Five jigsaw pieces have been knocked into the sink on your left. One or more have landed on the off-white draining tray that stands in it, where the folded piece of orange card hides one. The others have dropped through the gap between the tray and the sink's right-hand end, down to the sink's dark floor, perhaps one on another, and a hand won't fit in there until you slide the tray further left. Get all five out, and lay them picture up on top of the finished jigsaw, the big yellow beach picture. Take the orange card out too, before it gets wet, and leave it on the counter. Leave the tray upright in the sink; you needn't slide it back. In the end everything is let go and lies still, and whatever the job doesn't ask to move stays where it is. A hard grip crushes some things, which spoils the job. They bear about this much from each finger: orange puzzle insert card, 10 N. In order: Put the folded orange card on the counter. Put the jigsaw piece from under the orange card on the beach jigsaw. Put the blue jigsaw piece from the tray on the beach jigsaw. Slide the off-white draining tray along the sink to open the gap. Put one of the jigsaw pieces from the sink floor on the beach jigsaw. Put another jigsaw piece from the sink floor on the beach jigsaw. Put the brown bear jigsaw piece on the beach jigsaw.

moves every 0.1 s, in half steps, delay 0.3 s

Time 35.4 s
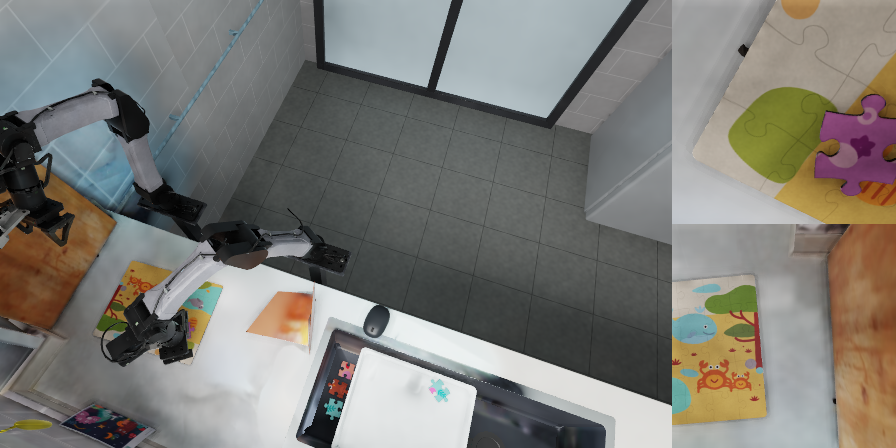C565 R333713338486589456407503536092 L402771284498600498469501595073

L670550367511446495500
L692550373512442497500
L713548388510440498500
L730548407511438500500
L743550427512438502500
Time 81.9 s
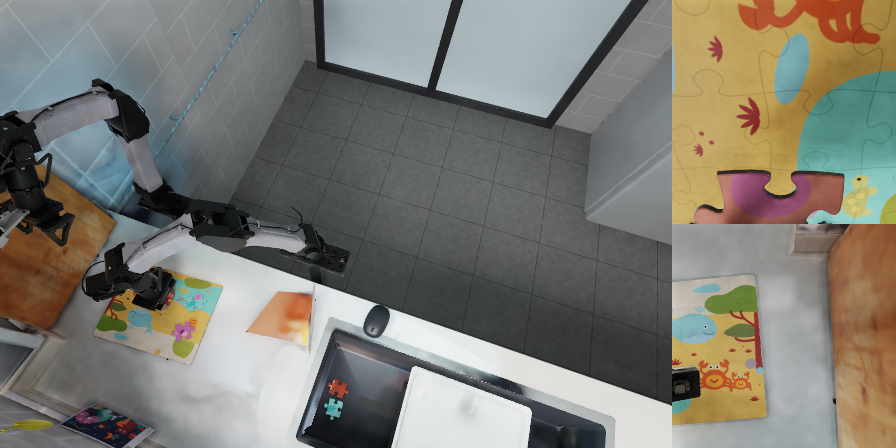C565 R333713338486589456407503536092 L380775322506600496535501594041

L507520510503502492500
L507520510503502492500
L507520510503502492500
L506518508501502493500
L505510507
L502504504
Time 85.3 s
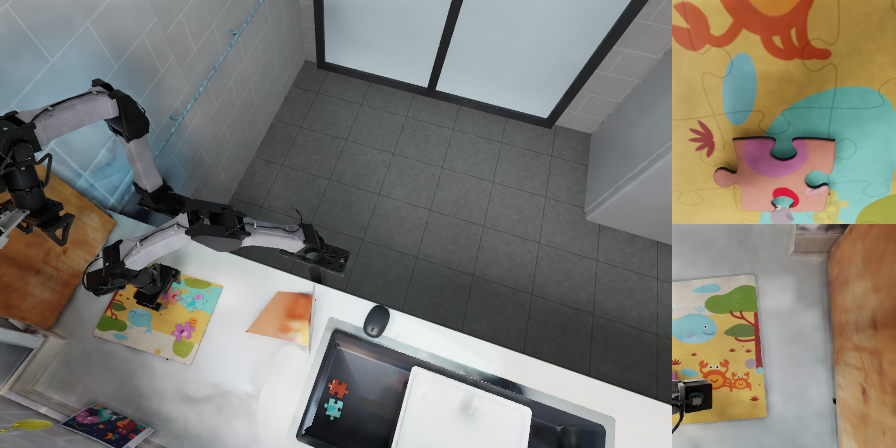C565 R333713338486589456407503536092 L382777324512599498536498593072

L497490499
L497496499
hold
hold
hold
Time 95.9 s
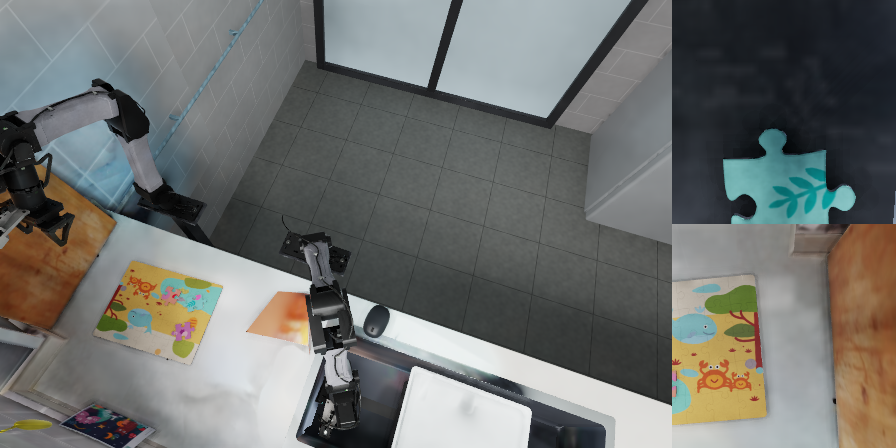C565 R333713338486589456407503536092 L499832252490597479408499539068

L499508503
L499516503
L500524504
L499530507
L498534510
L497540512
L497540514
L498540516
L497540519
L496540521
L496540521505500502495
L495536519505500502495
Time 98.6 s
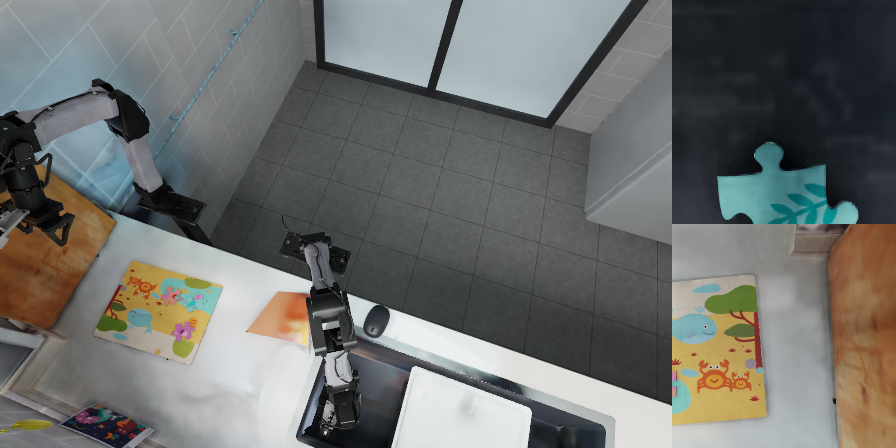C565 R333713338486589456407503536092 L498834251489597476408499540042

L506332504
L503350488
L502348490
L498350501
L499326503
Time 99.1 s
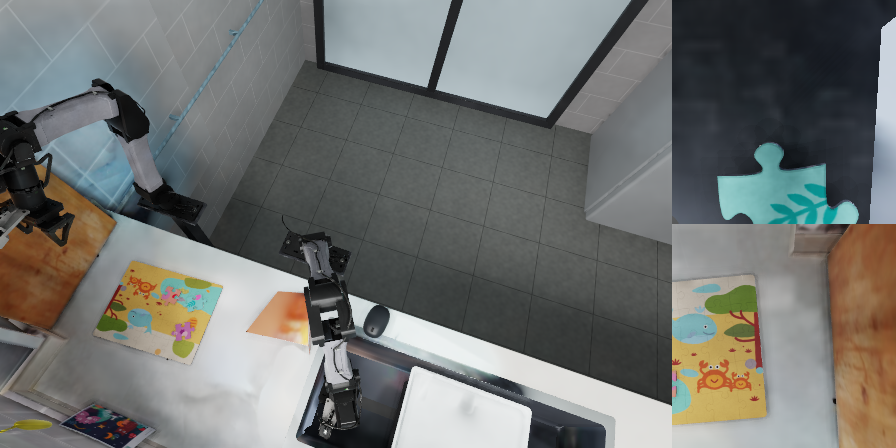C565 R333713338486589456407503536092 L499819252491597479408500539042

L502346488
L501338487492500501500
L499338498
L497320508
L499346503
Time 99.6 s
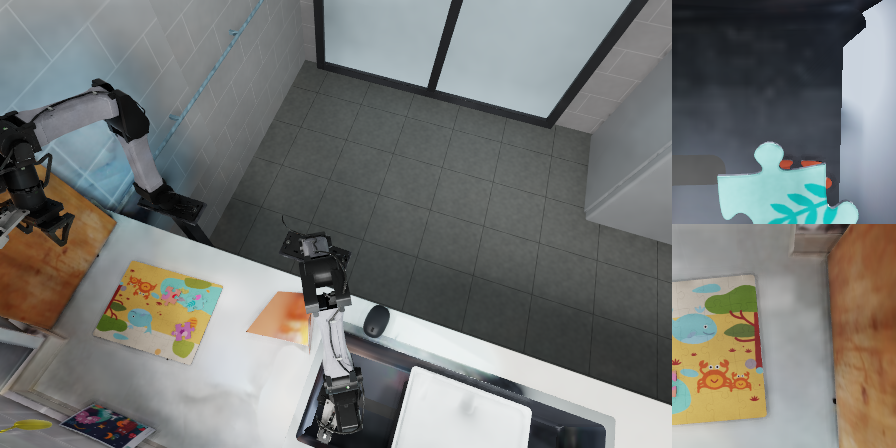C565 R333713338486589456407503536092 L500799251491598480408500539042

L498386505
L496432517
L496454517
L497452508
L500452500494502501500
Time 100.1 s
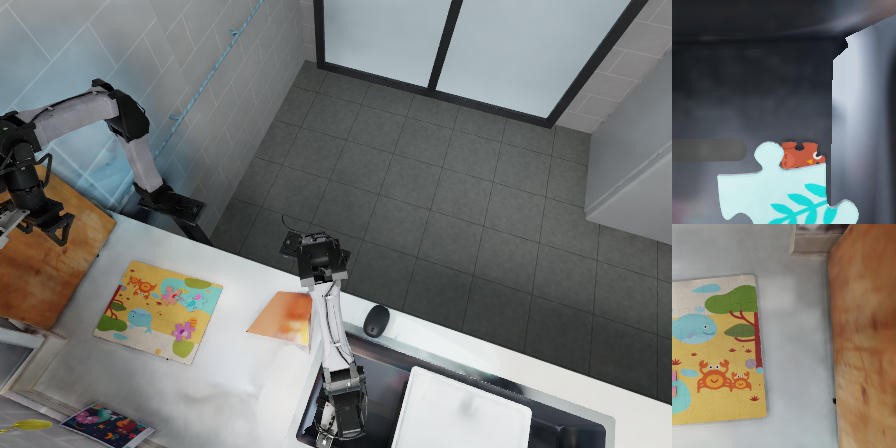C565 R333713338486589456407503536092 L500783250491598481408499539042

L501456493491502499500
L501470491492500501500
L500490496
L497504499
L497506497
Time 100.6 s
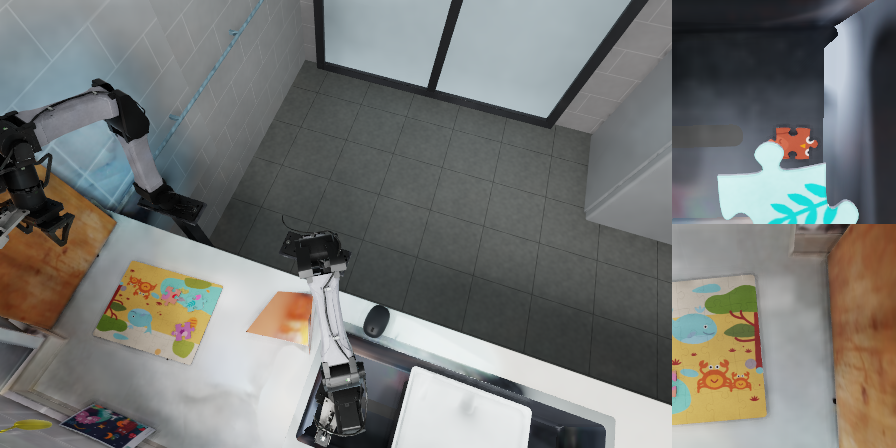C565 R333713338486589456407503536092 L500776251491598479408500539042

L495506498
L497506497
L497506499
L499506498
L499506498
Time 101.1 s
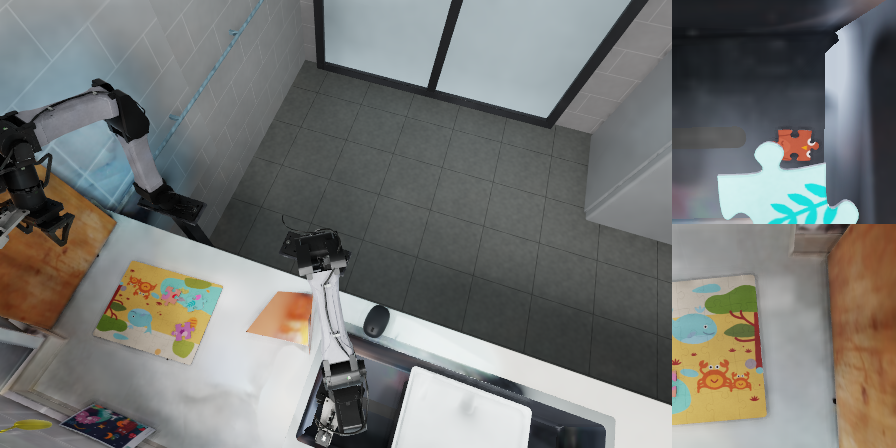C565 R333713338486589456407503536092 L500776251491597479408500539042

L499506498
L499506498
L499506498
L492506497500502500500
L466506493502510499500
L429506487502522499500
L385506479502534499500
L339506479502548499500
L306508489502556499500
L284510507504564498500
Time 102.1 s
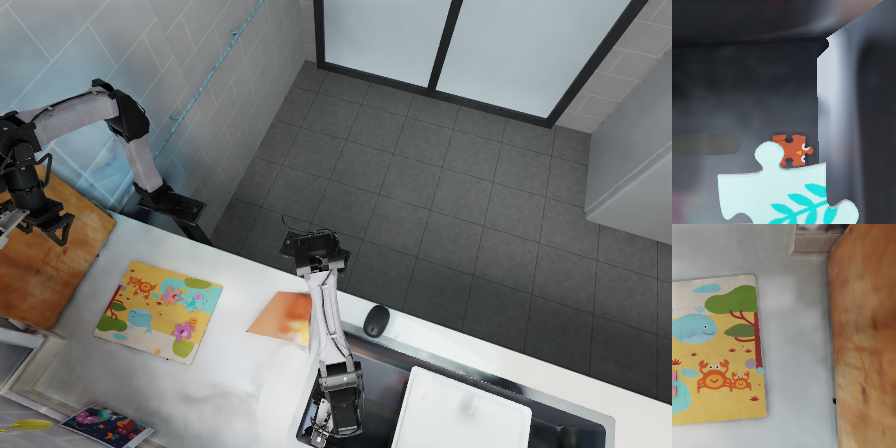C565 R333713338486589456407503536092 L492775249489597479411500545042

L266512532506568498500
L255512556506572498500
L254512585507576497500
L260512610507576497500
L275514635507574497500
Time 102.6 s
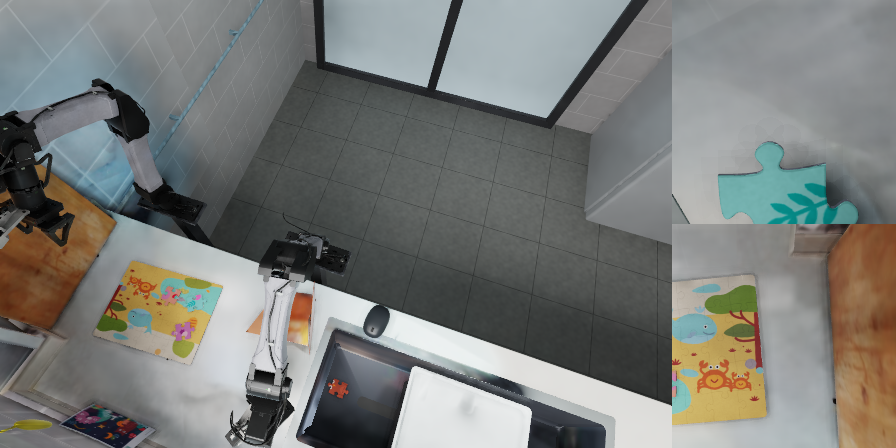C565 R333713338486589456407503536092 L446775250481597484439501579042

L293516653507572495500
L318516664507568495500
L346516663504562494500
L379516656504556494500
L410516636504546494500
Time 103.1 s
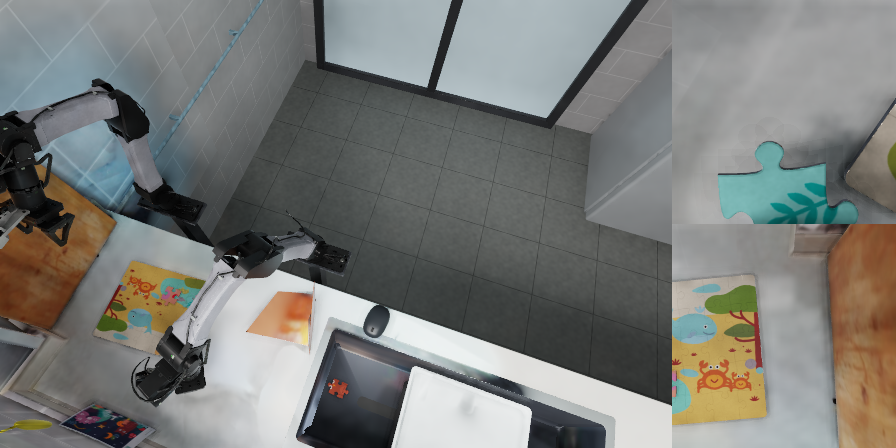C565 R333713338486589456407503536092 L396775276475597496486501599042

L437516607504536494500
L465516571504524494500
L489514535501512493500
L503514516501506493500
L506514508501504493500
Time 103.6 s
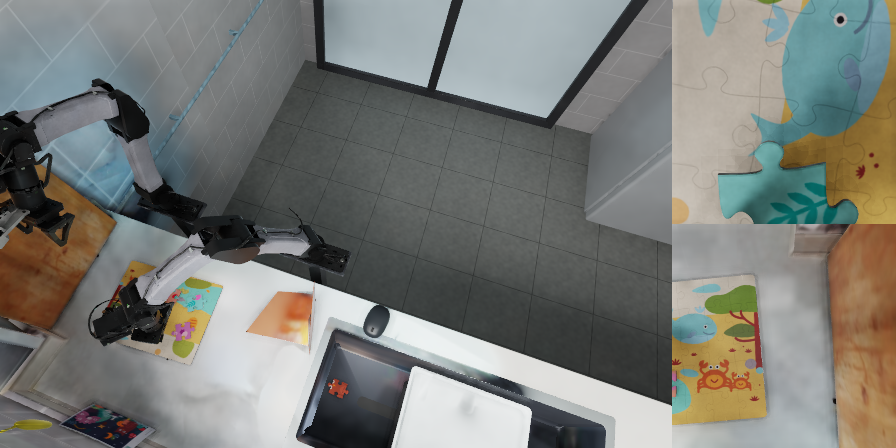C565 R333713338486589456407503536092 L375775303475597504517501598042

L505514507501504493500
L505514507501504493500
L505514507502504495500
L507514506502502495500
L506508504
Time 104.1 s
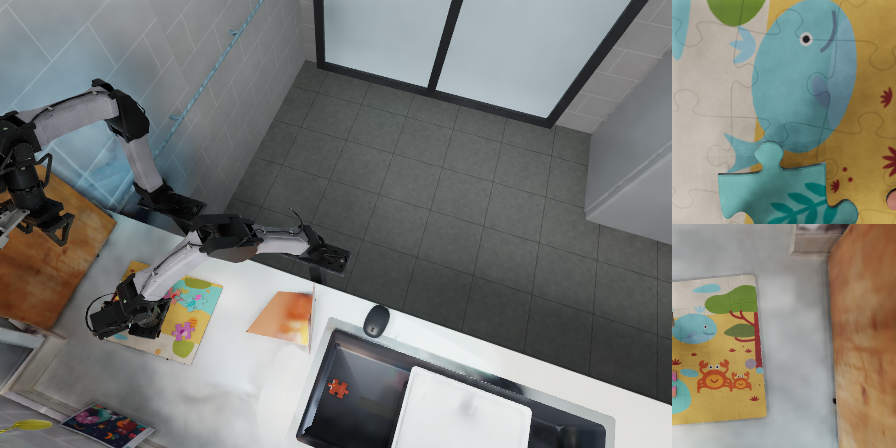C565 R333713338486589456407503536092 L374775304475597504519500598042

L503504503
L503504501
hold
hold
hold
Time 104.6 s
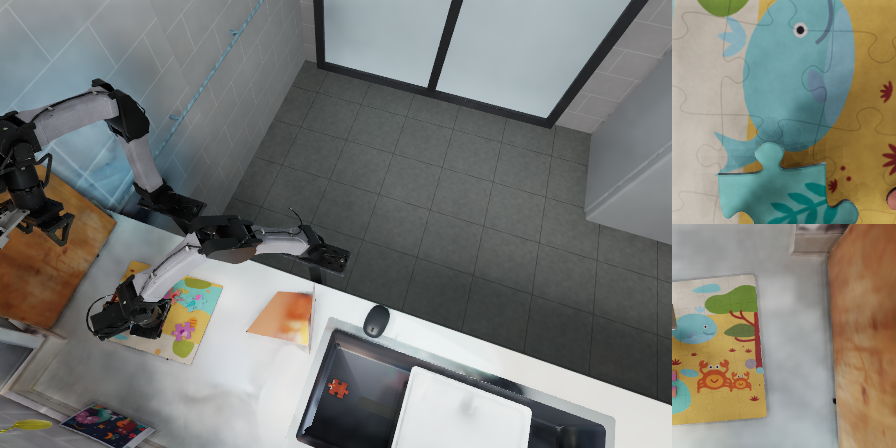C565 R333713338486589456407503536092 L375777304478597506519499598042

hold
L500512500
L500522500
L500532500
L501542502
L500536500
L497524499
L494512496497500503518
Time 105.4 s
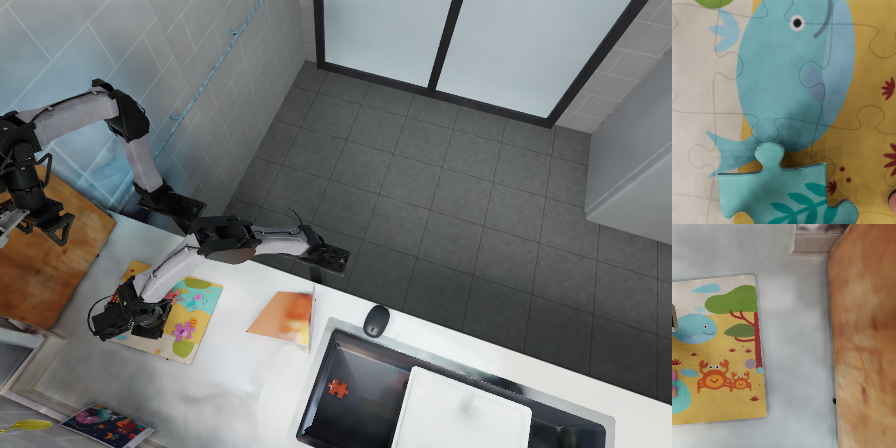C565 R333713338486589456407503536092 L376780305479598507519498598042

L494508496497500503518
L495508498497500503511
L495508498
L497508499
hold
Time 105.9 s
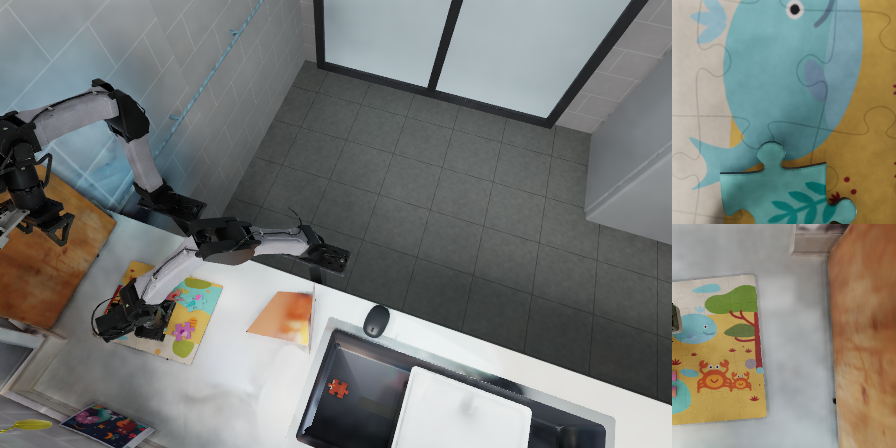C565 R333713338486589456407503536092 L376782305479598507519497598059

L500470500498500501514
L500440500498500501514
L500440500498500501508
L497442499
L503456501
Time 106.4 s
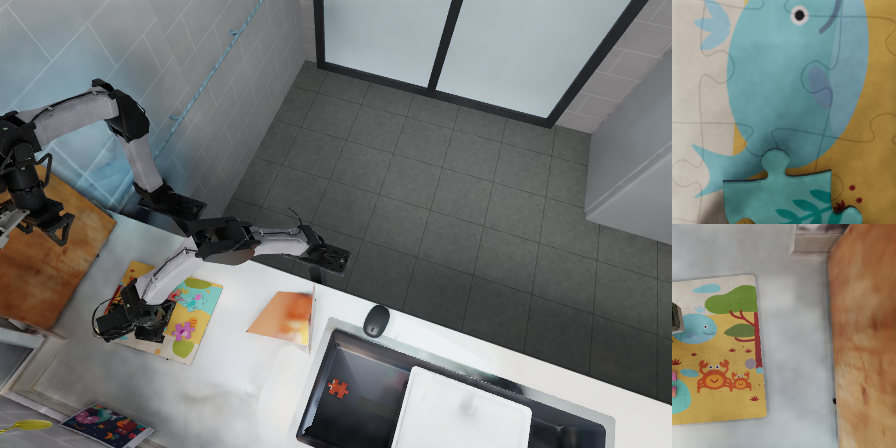C565 R333713338486589456407503536092 L376782304479597506519498598072

L505460502
L503460501
L503460501
L500462500
L500468500
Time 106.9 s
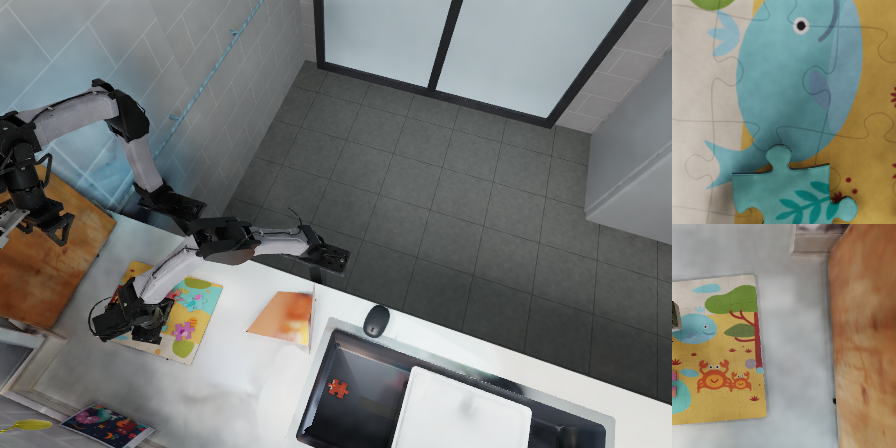C565 R333713338486589456407503536092 L375780304479598506519498598073

L497474499
L499486498
L499496498
hold
L499504498
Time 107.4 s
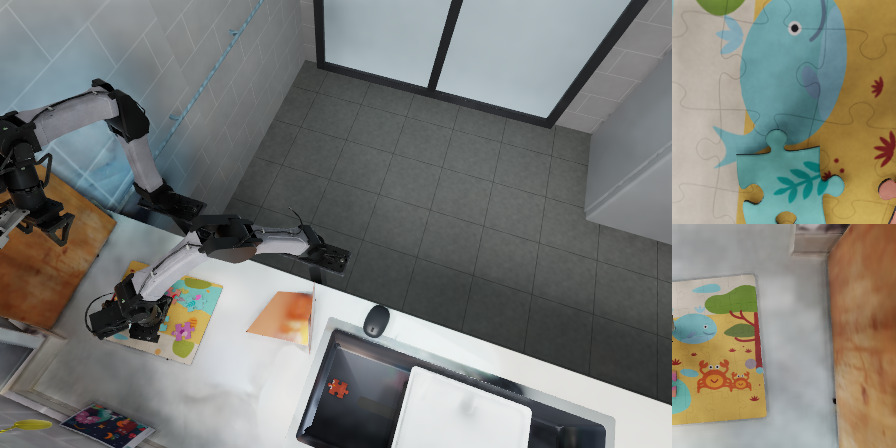C565 R333713338486589456407503536092 L375774304478597505520499598073

L499504498
L499504498
L500504500
L499504498
L499504498
hold
L500504500
L502504495502496499500
L513504479502488499500
L531504454503472497500
L553506430507454495500
L581508398508434492500
L608508380511416491500
L630510377512404488500
L654512382517394489500
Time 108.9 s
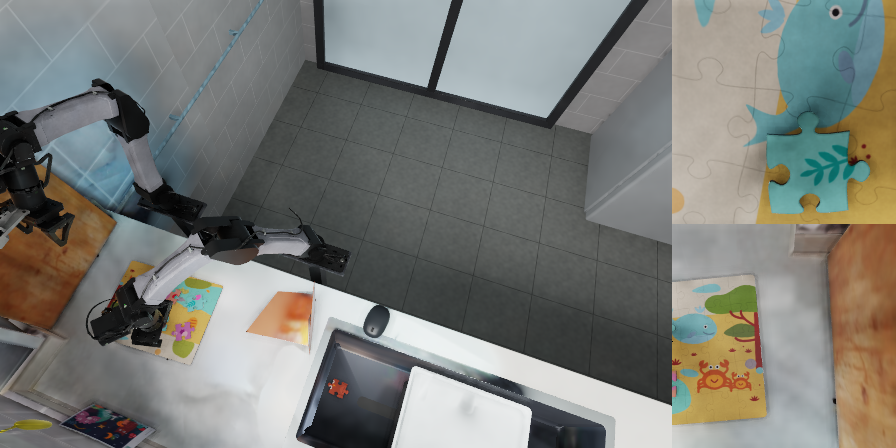C565 R333713338486589456407503536092 L380774296477597503505498600073

L675512389519384488500
L691508397519376490500
L704506407519368490500
L715506424519364490500
L721506443519362490500
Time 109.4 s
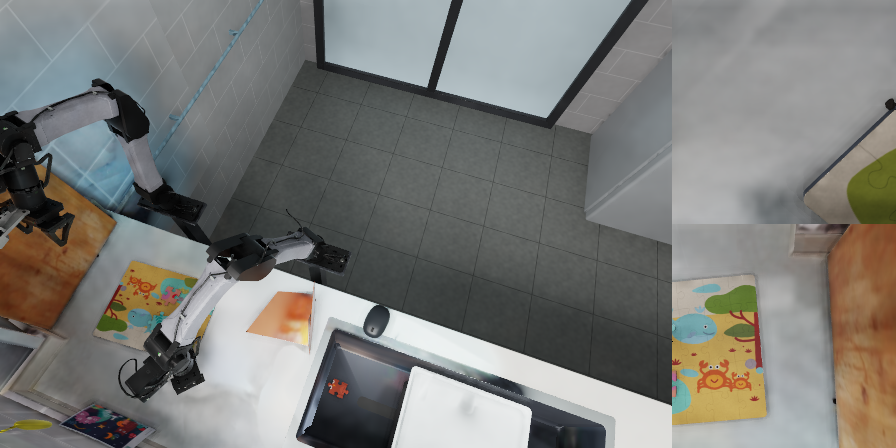C565 R333713338486589456407503536092 L409776268482598497443492582073

L724508464520362491500
L721508484518364492500
L714508503518366492500
L702508521517372493500
L686508534517378493500
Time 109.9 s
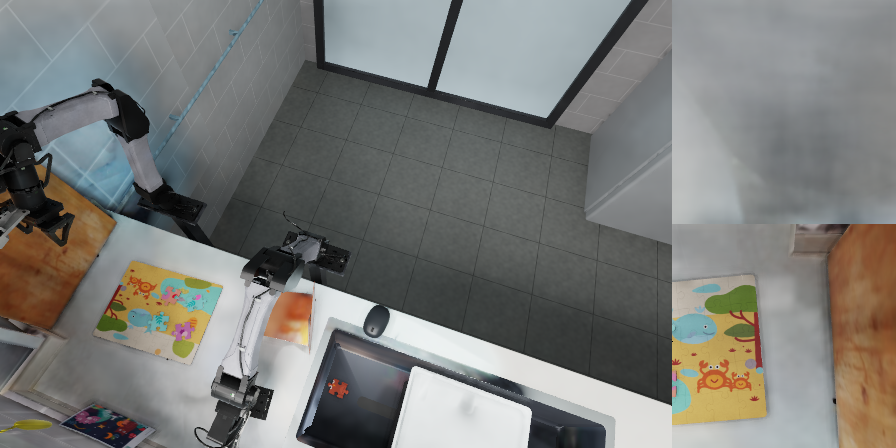C565 R333713338486589456407503536092 L453776251489599494401490509073

L669506546516386496500
L648506552516398496500
L626506557514410496500
L602506557514424496500
L575506553514440496500
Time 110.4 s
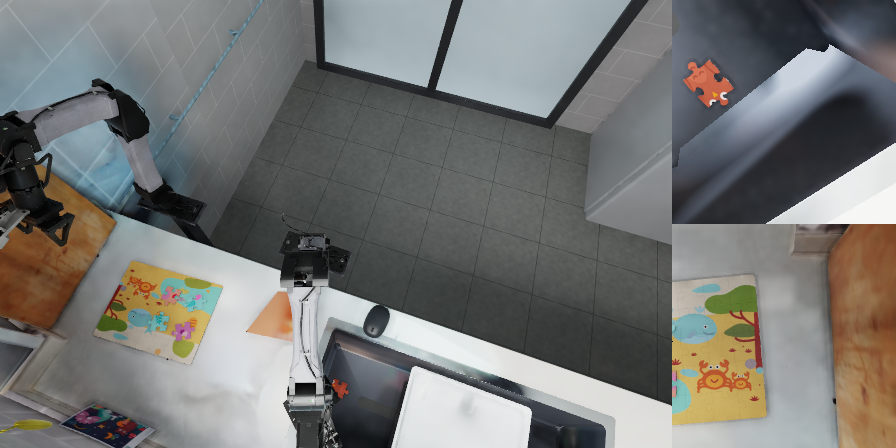C565 R333713338486589456407503536092 L492777252495600495421493439073

L549506544512456497500
L525506537510472498500
L512506534510484498500
L507504532510488498500
L508504529508490499500
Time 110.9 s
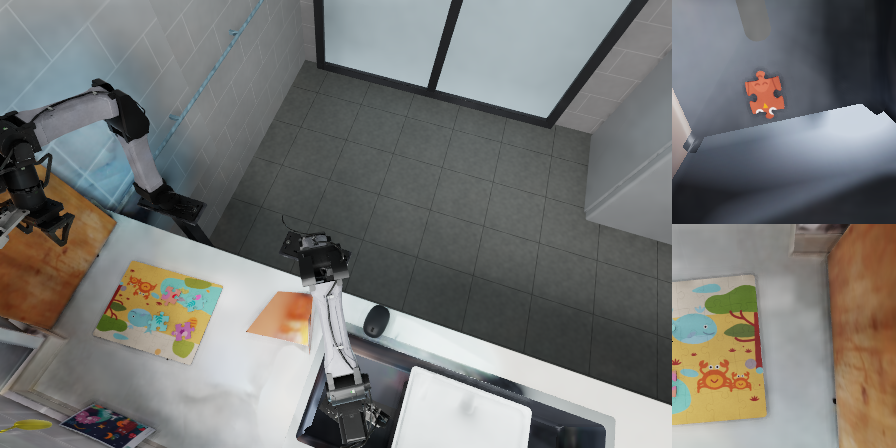C565 R333713338486589456407503536092 L506777257498600496446496416073

L508504529508492499500
L508504529508492499500
L508504525507494497500
L507502517506496498500
L504502509
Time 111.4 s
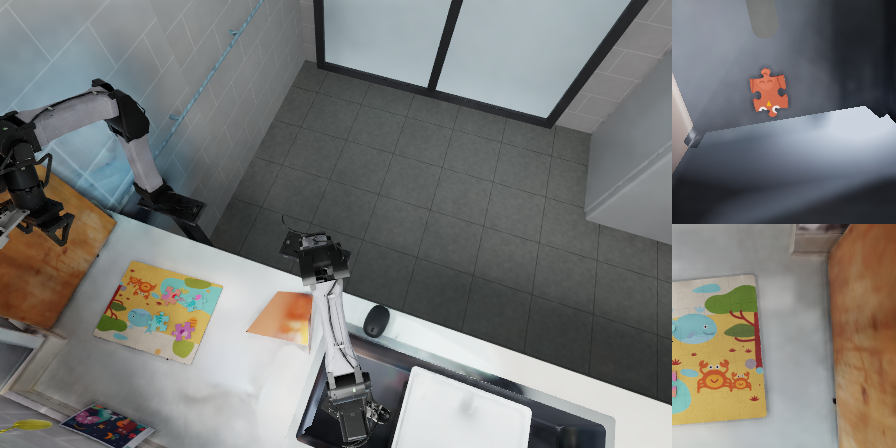C565 R333713338486589456407503536092 L507777259498600498449497414073

hold
hold
hold
hold
hold
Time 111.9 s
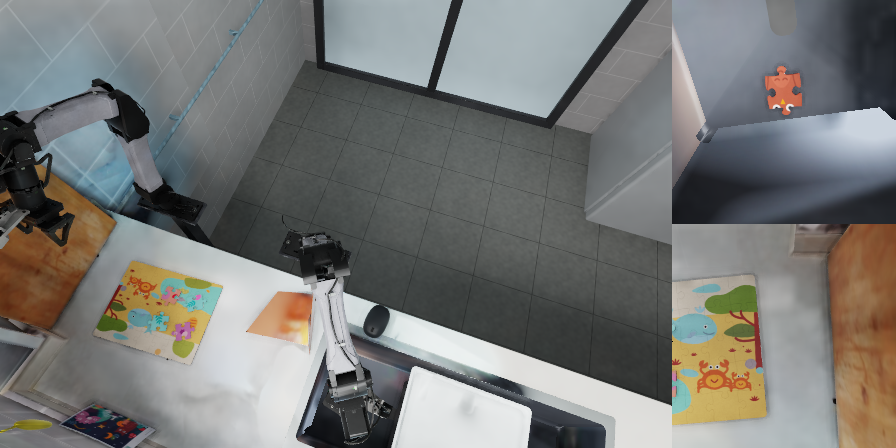C565 R333713338486589456407503536092 L507778261499600500450500413073

L498530501500492500500
L499560503500486500500
L500576500498482501500
L505586485493480499500
L505596476490478498500
L505602476493478499500
L504614479495482498500
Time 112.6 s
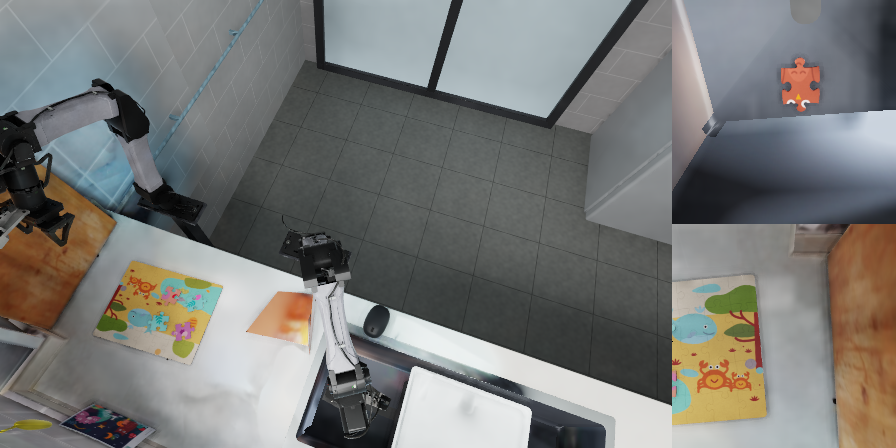C565 R333713338486589456407503536092 L507785265498600503457502410073

L502614480495488498500
L502608480493492499500
L501582478493494499500
L500572478493496499500
L500566480
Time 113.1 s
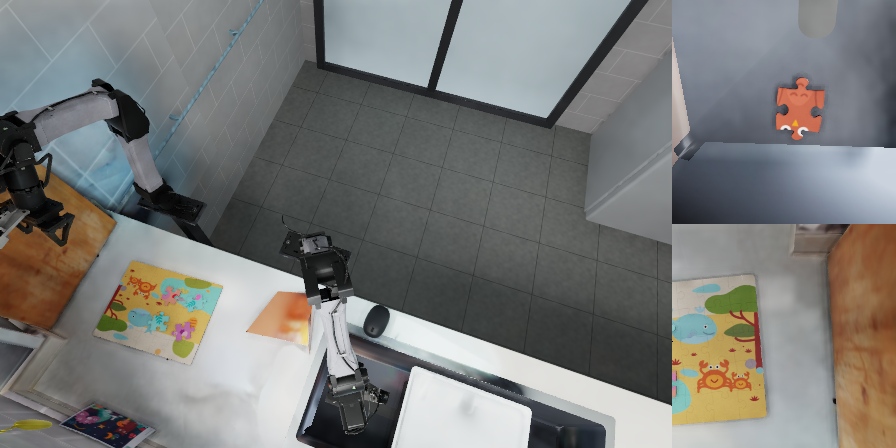C565 R333713338486589456407503536092 L507801266498600503466502406073

L496570486
L496570491
L495562493
L494556492
L495552493
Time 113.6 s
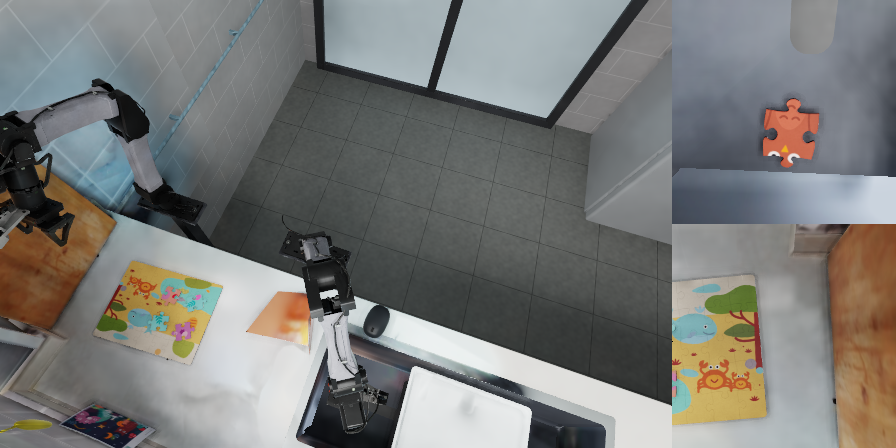C565 R333713338486589456407503536092 L507808264499600500468500405073

L494554496
L492554497
L493552499
L493546499
L493540499
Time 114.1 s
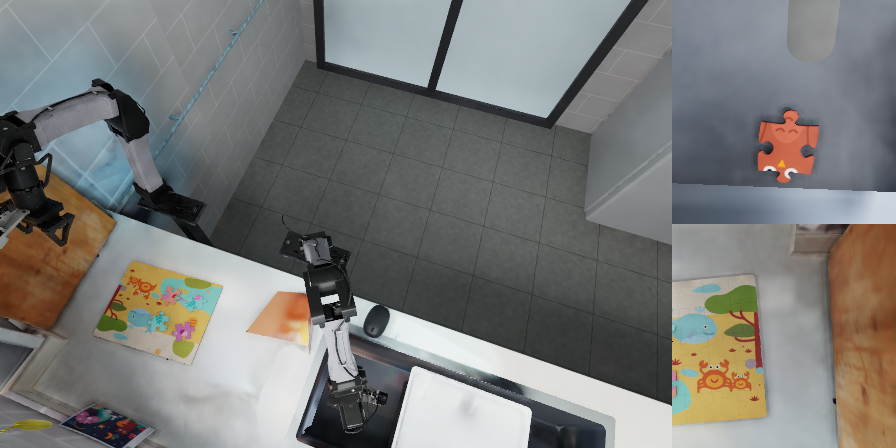C565 R333713338486589456407503536092 L507812264499600499468499405073

L493536499
L493536499
L493536499
L494530501
L497516497
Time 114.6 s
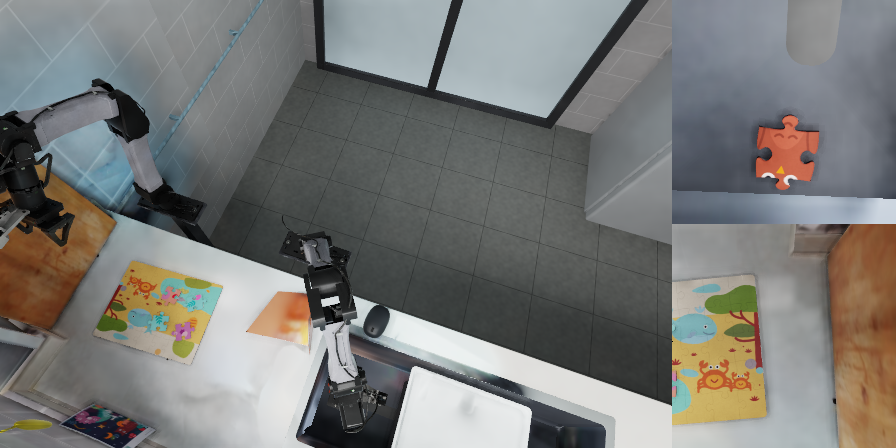C565 R333713338486589456407503536092 L508814263499600499468499405073

L498504494
L498500494
hold
hold
hold
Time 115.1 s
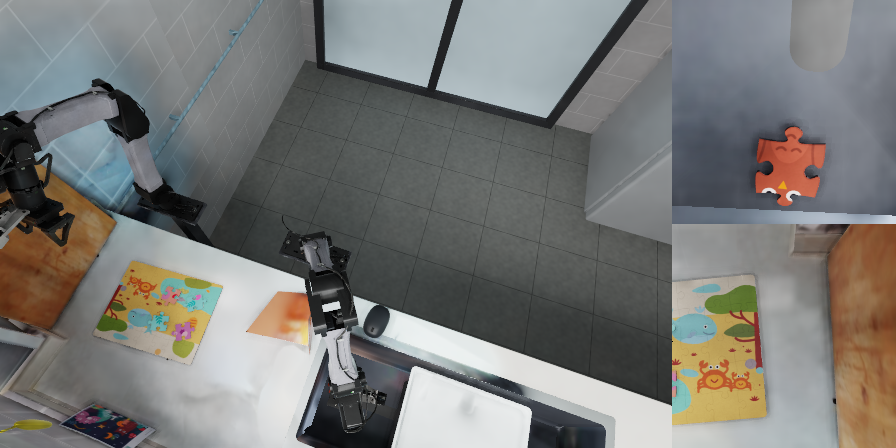C565 R333713338486589456407503536092 L507818263499600499469499405073

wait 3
L496528500503502501500
L487580499503504501500
L484602498
L489572489
L500524474488502498500
L508490462484500498500
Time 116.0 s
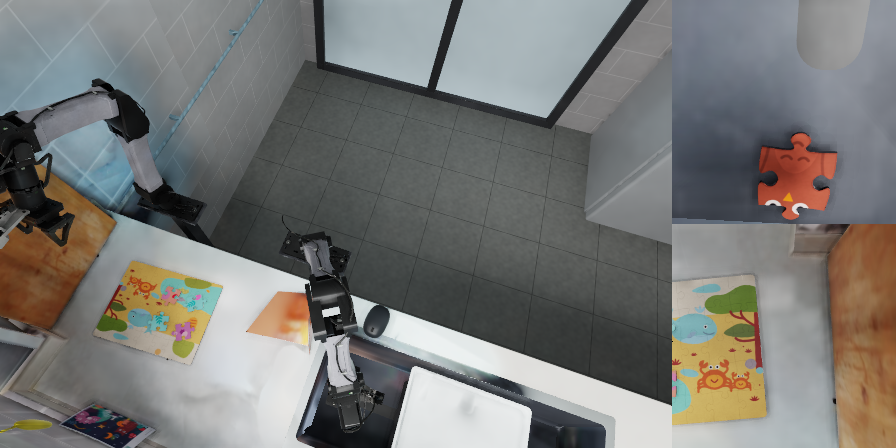C565 R333713338486589456407503536092 L505828267498600505467504406073

L507486466488500497500
L505486476491500499500
L505486481493500499500
L505486481493500499500
L504486483
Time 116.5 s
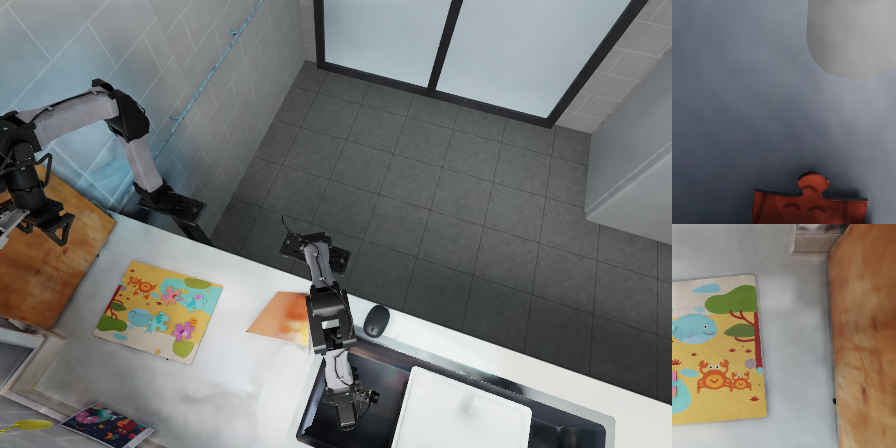C565 R333713338486589456407503536092 L504833266498600503466502406073

L505486485
L503486486
L503486488
L503488488
L502490490
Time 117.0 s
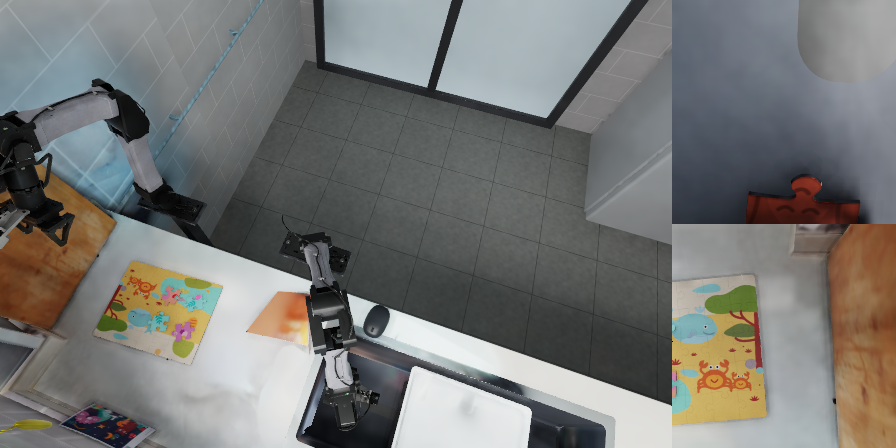C565 R333713338486589456407503536092 L504833265499600502466501406073

L502496495
hold
hold
hold
hold
